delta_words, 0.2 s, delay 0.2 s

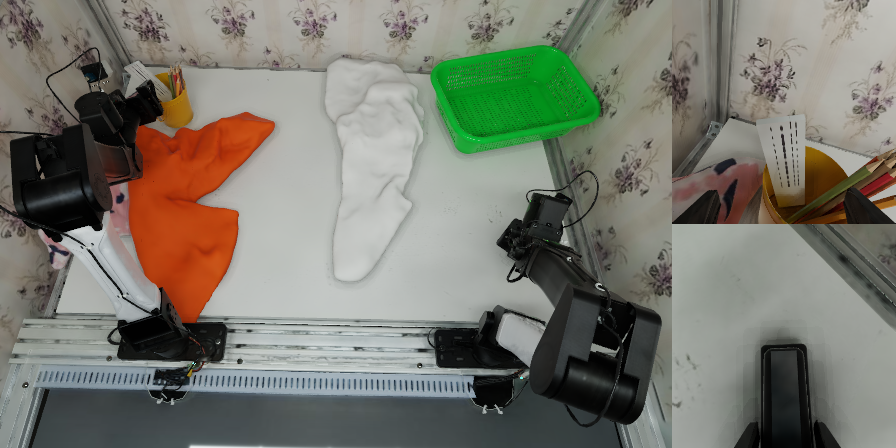R 420 806 370, 39 80 46, 77 -1 -64, 31. L -440 683 679, -9 16 98, 96 -24 13, 73. Camera 839, 1 89 45, 100 -1 0

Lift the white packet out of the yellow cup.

R right 3 up 65 away 16 tipaway 1 close 31 L left 3 up 2 away 19 tipaway 3 ccw 4 tipright 3 close 1
